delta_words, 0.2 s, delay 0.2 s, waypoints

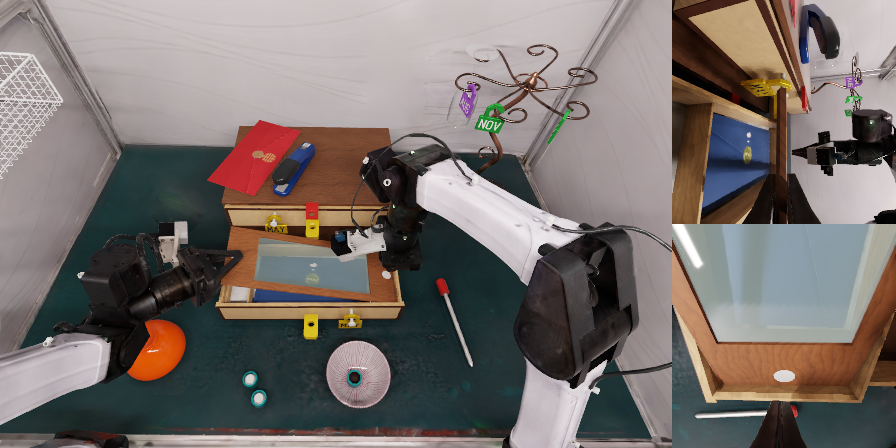R 124 581 349, 1 100 -2, -3 2 100, 0. L -161 544 335, 74 21 64, 27 -96 1, 6. Camera 688, 3 79 61, 100 -3 0

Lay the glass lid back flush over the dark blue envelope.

R left 2 down 27 away 2 tipaway 1 tipleft 1 L right 0 tipaway 0 close 6
